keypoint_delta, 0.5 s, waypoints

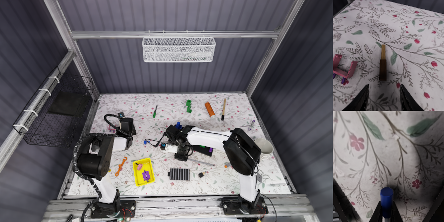R 80 852 366, -2 100 2, 24 -1 97, 15. L -249 825 545, -27 58 76, 94 -2 35, 46. Camera 872, 0 78 63, 100 0 0

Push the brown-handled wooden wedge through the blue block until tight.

R501500500507500511500500483 L500504501498498501490496496
